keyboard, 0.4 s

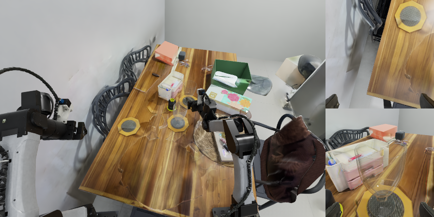R 200 701 681, -27 13 95, 96 2 27, 92. L -355 522 317, -1 90 44, 100 0 3, 93. Camera 825, 0 76 64, 100 0 0

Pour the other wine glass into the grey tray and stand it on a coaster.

R> r2
